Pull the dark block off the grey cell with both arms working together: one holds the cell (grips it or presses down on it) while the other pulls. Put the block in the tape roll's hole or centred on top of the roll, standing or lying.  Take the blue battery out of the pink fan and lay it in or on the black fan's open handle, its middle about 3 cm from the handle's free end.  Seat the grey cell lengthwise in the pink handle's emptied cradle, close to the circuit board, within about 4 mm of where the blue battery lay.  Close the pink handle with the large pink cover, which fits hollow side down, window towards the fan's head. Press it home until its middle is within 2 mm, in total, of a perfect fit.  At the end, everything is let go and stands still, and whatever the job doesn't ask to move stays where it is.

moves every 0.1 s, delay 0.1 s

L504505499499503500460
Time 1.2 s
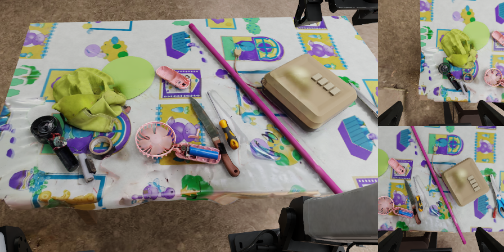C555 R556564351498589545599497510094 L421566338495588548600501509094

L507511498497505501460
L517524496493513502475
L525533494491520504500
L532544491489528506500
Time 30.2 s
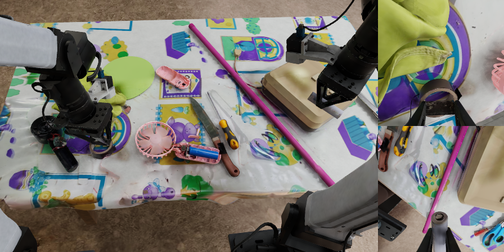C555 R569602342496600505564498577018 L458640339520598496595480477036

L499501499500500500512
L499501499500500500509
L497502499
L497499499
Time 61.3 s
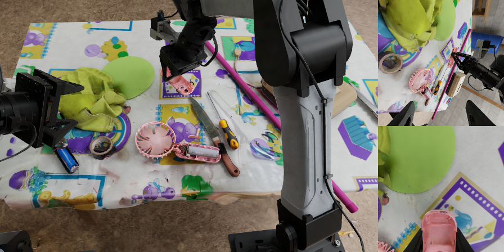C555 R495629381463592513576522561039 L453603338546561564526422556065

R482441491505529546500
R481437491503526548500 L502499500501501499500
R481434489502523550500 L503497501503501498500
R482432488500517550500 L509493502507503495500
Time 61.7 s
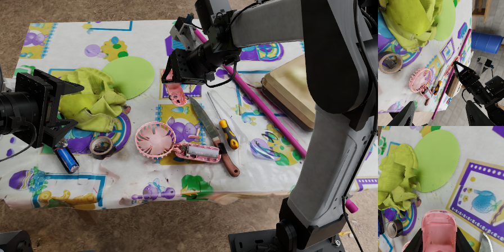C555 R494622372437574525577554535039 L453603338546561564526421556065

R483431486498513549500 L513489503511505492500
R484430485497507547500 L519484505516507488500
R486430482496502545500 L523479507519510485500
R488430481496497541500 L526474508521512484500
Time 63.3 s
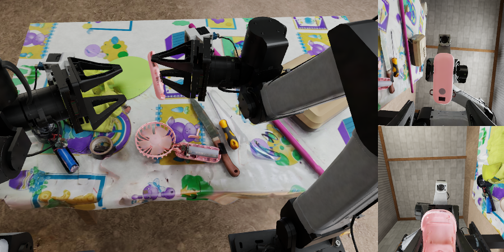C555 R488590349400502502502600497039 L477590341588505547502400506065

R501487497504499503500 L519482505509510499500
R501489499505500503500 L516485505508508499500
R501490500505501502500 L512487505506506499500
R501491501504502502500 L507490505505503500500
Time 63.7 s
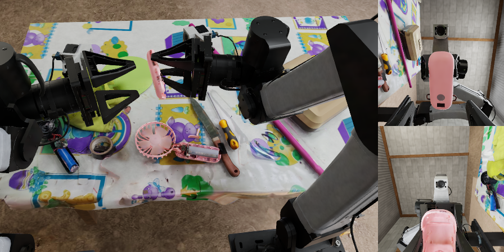C555 R488589348400501500501600497039 L482587341592502539501400502065

R501490501504502502500 L504490504505502500500
R501490501504502502500 L502491504504501500500
R501490501505502502500 L501492504504501500500
R501490501505502502500 L502492504504501500500
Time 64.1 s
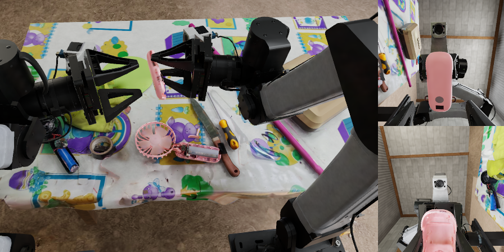C555 R488589348400501500501600496039 L482587341593502538501400501065

R500490501505502502500 L502492504504501500500
R500490501505502502500 L501492504504501500500
R501490502505502501500 L501492504504501500500
R501490501505502501500 L501492504504501500500
R500491501505502501500 L501492504504501500500
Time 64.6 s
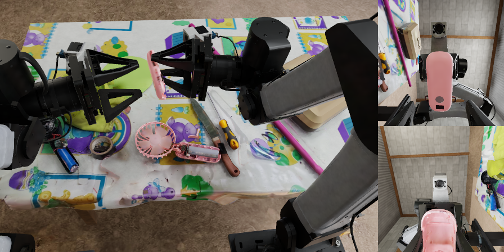C555 R488589348400501500501600496039 L483587341593502537501400501065

R500490501505502502500 L501492505504500500500
R501489501505502502500 L501493504504500500500
R501489501505502502500 L501495503
R500490501505502502500 L501495503
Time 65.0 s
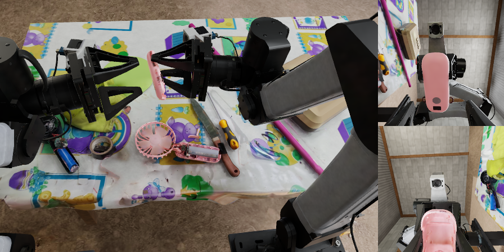C555 R488589348400501500501600496039 L483586342593501537501400500065

R500490502505502502500 L501496503
R501489502505502502500 L501496503
R501490501505502502500 L501496503
R500490501505502502500 L501496503
R500490502505502502500 L501496503
R500490502505502502500 L501497503
R500490502505502502500 L501497502
R500490502505502501500 L501497502
R500490502505502501500 L500497502
R500490501505502501500 L500497502
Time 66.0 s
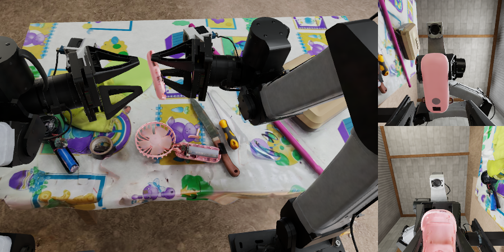C555 R488589348400501500501600496039 L483586342593501537501400499065

R501490501505502502500 L500497502
R500489502506502502500 L500497502
R500489502506502502500 L500497502
R500489502506502502500 L500497502
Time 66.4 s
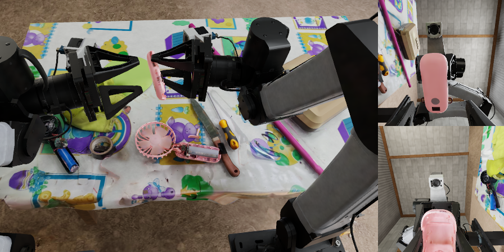C555 R488589348400501500501600496039 L483585342593500537501400499065

R500489502506502502500 L500498502
R500489502506502502500
R500489502505502502500
R500489502505502502500
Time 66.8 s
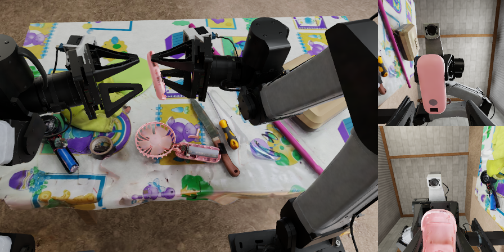C555 R488589348400501500501600496039 L483585342593500537501400497065

R500490501505501502500
R501491501504501501500
R500491501504501501500
R500491501504501501500
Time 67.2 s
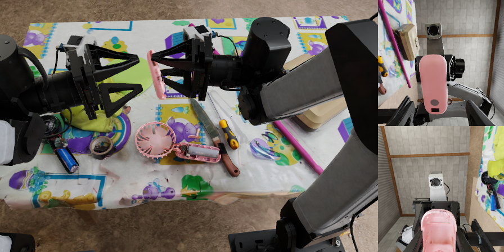C555 R488589348400500500500600497039 L483585342593500537501400498065

R500491501504501501500
R500491501504501501500 L502500501500501499513
R499491501504501501500 L504500501500502499513
R498491501504500501500 L507500502501503498507
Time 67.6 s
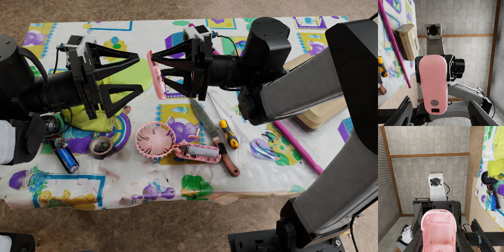C555 R488589348400500500500600497039 L483585343593500536501400497077

R497491500504500501500 L508498502501504497500
R497491501504500501500 L506497502501503497500
R496491501504500501500 L506496501501503497500
R495491501504500501500 L507495500502504497500
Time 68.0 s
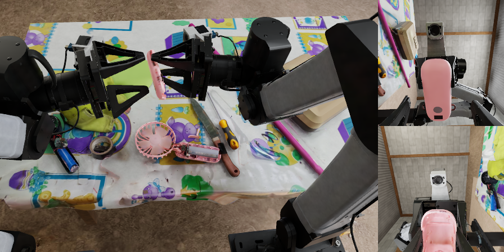C555 R488589348400500500500600497039 L485586344594498534499400497077

R495491501504500501500 L507496500501504497500
R495491501504500501500 L506498500501504497500
R495491501504500501500 L505497499501503498500
R495491502504500501500 L503497499500503498500
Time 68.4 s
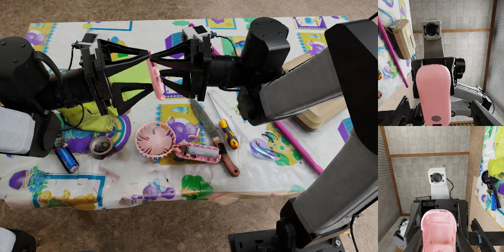C555 R488589347400500499500600497039 L487586345595495531496400495077

R496491502504500501500 L502497498
R496491503504500501500 L500499498
R497491503504500501500 L500500498
R497492503504500501500 L500501498
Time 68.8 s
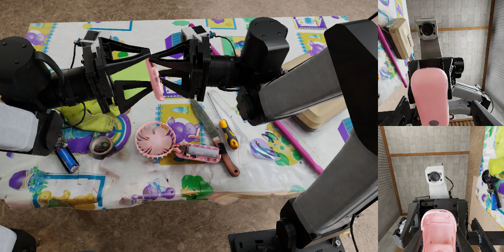C555 R487588347400500499500600498039 L488584344595494529495400493077

R497492503504500501500 L500501498
R497492503504500501500 L500502498
R497492503504501501500 L500502499
R497491503504501501500 L500502498
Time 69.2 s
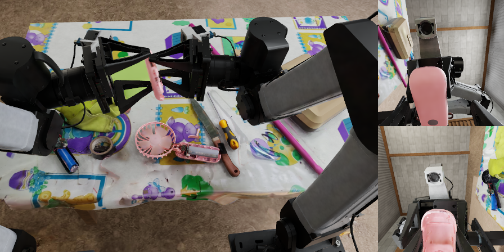C555 R487589347400500499500600497039 L488584344595493529495400493077

R497491503504501501500 L500502499
R497491502504500501500 L500502499
R497491502504500501500 L500502499
R497491502504500501500 L500502499
R497491502504500501500 L500502498
R497491503504500501500 L500502499
R497492502504500501500
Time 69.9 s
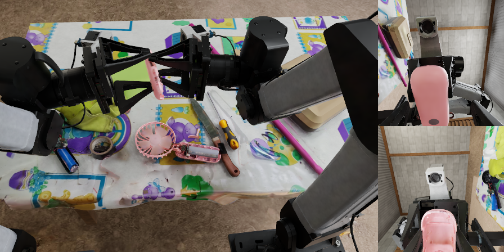C555 R487588347400500498500600499039 L488584344596494529495400494077

R498495501
R499497500
R499497500
R499497500
R499497500
R499497500
R500497500
R500497501
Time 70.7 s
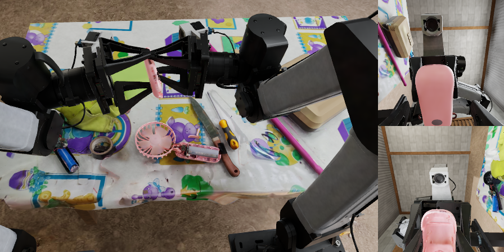C555 R486587347400500498500600500039 L488585344596494529495400495077

R500497501
R500497501
R500497501
R500497501 L500502499500499500495
R500497501 L500503500500499500495
R500497501 L501503499500500500490
R500498501 L501504499500500500490
L501503499500500500490
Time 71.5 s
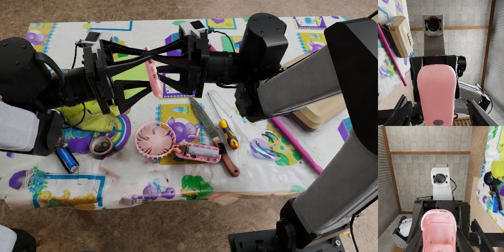C555 R486587347400500498500600501039 L488585344596494528495400495066

L501502499500500500490
L500502499500500500490
L500502498500500500490
L500502498499500500490
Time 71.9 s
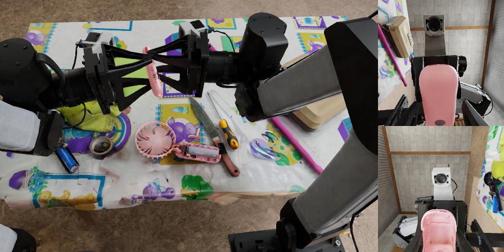C555 R486587348400500498500600501039 L488585344596493528495400495052

L500501498499500500490
L500502498499500501490
L501502498499500501490
L500501498500500500490
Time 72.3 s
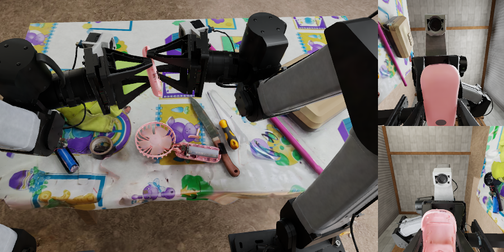C555 R486587348400500498500600501039 L488586344596494528495400495040

L500501498500500500490
L500501498500500500495
L500501498500500500495
R501500499500501500523 L500501498500500500495
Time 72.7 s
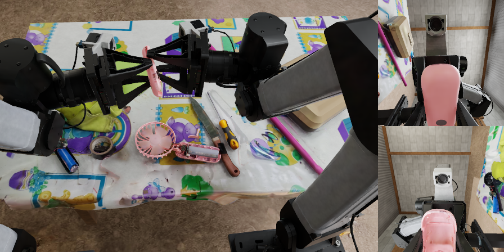C555 R486587348400500498500600501039 L488586344596494528495400495039

R501500499500501500523 L500501498500500500505
R501500499500500500515
R501502499
R504503500
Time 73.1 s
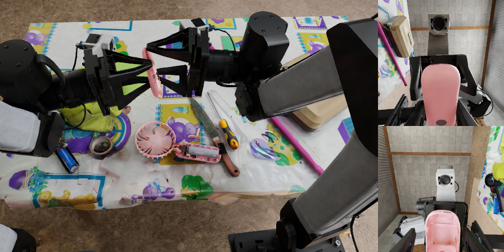C555 R486586348400499499499600502062 L488586344596494528495400495039

R507502501 L499499499
R515503502499502499500 L497500499
R522503503500504498500 L495500498501499501500
R531506502502509495500 L497502498503498503500
R535511499502513492500 L498504497505496505500
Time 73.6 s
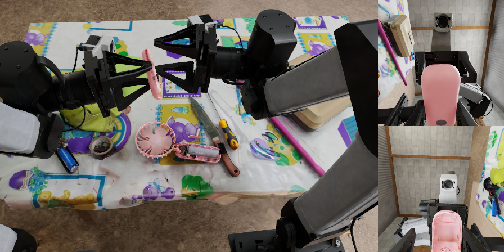C555 R492584350400500506500600506062 L488587343596494528495400496039

R537518497502516488500 L504509497509493510500
R538523498500517485500 L509515498512491515500
R540530500498518482500 L514522500514490523500
R542535501495519480500 L515530502515490529500
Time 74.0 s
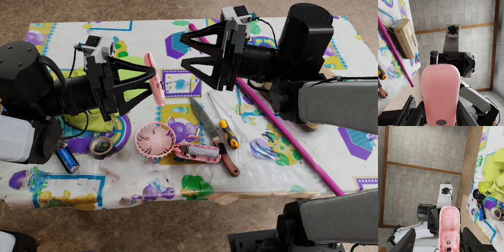C555 R504582350403508525512598517062 L491588340595501532506401484039

R542536500494517478500 L515536503516493537500
R542532500494514477500 L514537505518497542500
R542529498494510476500 L513537504520503547500
R542528494492508476500 L511538501520509551500
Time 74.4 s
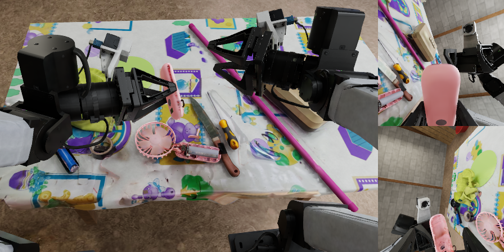C555 R518586353414527544537592514062 L499595340590526536538413468039

R541528490490504476500 L509539497520516553500
R540528488489501477500 L506539495519521555500
R538528487487497480500 L503541493517526554500
R536528486487494482500 L500539491515530553500
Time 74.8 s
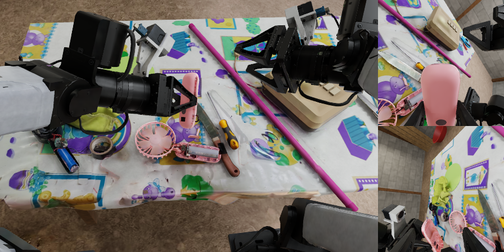C555 R532589355427548549559580509062 L507603339576559529563448443039

R532524484487491485500 L497534490514533548500
R529520483487489488500 L495529490512534545500
R525517483488488491500 L493524489510534540500
R522515483488487494500 L493520490508534537500
